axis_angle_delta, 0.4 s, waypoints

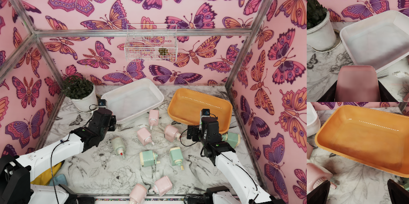R 310 -280 143, 77 -2 -63, -4 -100 -1, 93. L 359 175 165, 82 5 -56, 3 -100 -5, 56. Camera -132 -60 879, 64 1 -77, 0 -100 -1

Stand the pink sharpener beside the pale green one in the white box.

right position: -7.4 5.8 -0.6; rotation: -0.15 0.94 0.31 17.5
left position: 16.7 -10.1 2.5; rotation: -0.22 -0.30 -0.93 17.3; gripper: 1.6
